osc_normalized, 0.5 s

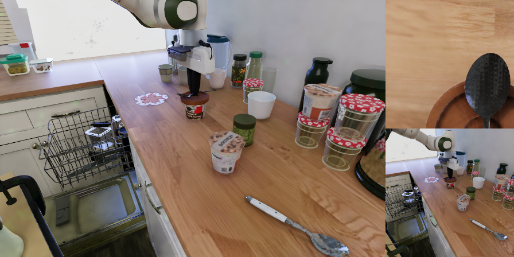R 670 -39 97, 0 0 -100, 26 96 0, 8. Camera 129 -542 384, 62 59 -51, 68 -73 -2

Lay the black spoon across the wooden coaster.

[0.001, 0.001, -0.002, 0.000, 0.000, 0.000, 0.45]
